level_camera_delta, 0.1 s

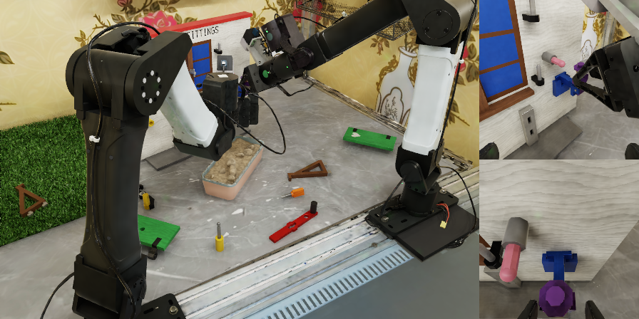R 23 391 928, -52 54 66, 78 0 62, 36. L -27 377 799, 5 12 99, 100 0 -6, 92. Camera 545, 0 56 83, 100 0 0

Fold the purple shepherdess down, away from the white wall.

R497503504499500500499 L500500500500500500500
